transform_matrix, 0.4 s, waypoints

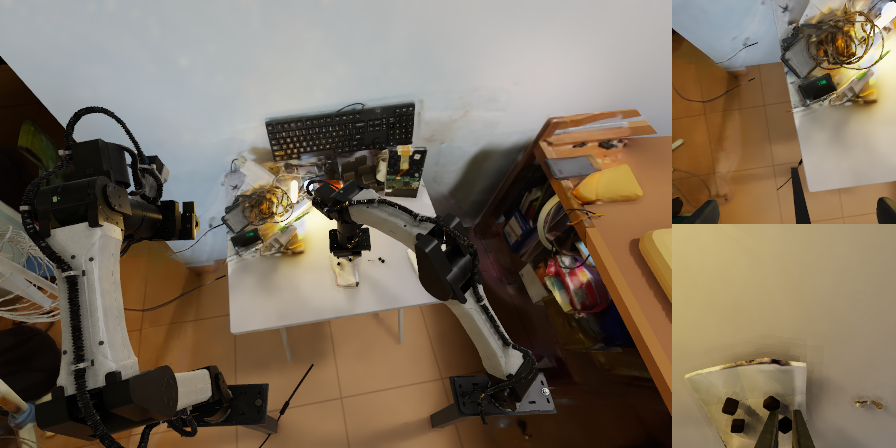R 343 3 24, -3 -2 -100, 0 -100 3, 9. L 275 355 301, 47 -1 -88, 1 -100 2, 94. Camera -106 37 848, 56 0 -83, -3 -100 -2
right matrix: 1.000 -0.003 -0.030 0.343 -0.004 -1.000 -0.025 0.003 -0.030 0.025 -0.999 0.024; gripper: 0.009
left matrix: 0.885 0.006 0.466 0.275 0.013 -1.000 -0.013 0.355 0.466 0.017 -0.885 0.301; gripper: 0.094

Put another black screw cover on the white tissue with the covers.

right matrix: 1.000 0.006 -0.011 0.344 0.006 -1.000 -0.010 0.012 -0.011 0.009 -1.000 0.027; gripper: 0.006
